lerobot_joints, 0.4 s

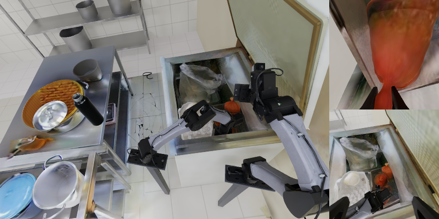R joints 22 52 66 -49 18 11, 273 -191 656, 82 2 -57, 3 -100 1, 92. L joints -54 163 116 -42 1 -52, 281 -146 166, 0 -1 -100, -5 -100 1, 21. Camera -261 -17 1222, 55 23 -80, 22 -97 -13
{"right_j1.pos": 22.3, "right_j2.pos": 52.0, "right_j3.pos": 65.5, "right_j4.pos": -48.9, "right_j5.pos": 17.9, "right_j6.pos": 11.4, "right_grip.pos": 100, "left_j1.pos": -54.4, "left_j2.pos": 162.8, "left_j3.pos": 116.0, "left_j4.pos": -42.0, "left_j5.pos": 0.6, "left_j6.pos": -52.5, "left_grip.pos": 23}

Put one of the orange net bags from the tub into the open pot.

{"right_j1.pos": 22.3, "right_j2.pos": 52.0, "right_j3.pos": 65.5, "right_j4.pos": -48.9, "right_j5.pos": 17.9, "right_j6.pos": 11.4, "right_grip.pos": 100, "left_j1.pos": -52.6, "left_j2.pos": 155.3, "left_j3.pos": 111.7, "left_j4.pos": -40.3, "left_j5.pos": 2.8, "left_j6.pos": -47.8, "left_grip.pos": 0}
